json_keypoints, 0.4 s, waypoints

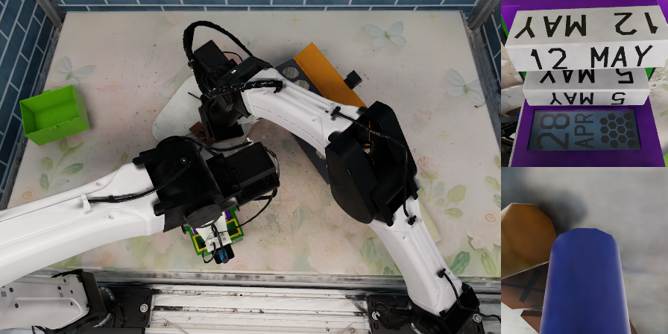R 374 115 38, 8 41 -91, -91 -35 -24, 25. L 200 111 157, 42 21 -88, -43 90 1, 60. Camera 14 -2 709, 38 3 -93, 3 -100 -3
{"right": {"points": [364.3, 66.7, 147.4, 394.8, 123.3, 43.6, 354.2, 107.6, 32.8]}, "left": {"points": [149.7, 85.7, 263.0, 182.8, 147.2, 157.6, 217.0, 75.2, 156.5]}}

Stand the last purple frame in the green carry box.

{"right": {"points": [363.9, 66.0, 147.3, 394.9, 123.6, 44.3, 354.7, 108.0, 33.1]}, "left": {"points": [151.2, 84.2, 248.8, 193.6, 126.7, 143.2, 210.3, 91.8, 142.9]}}
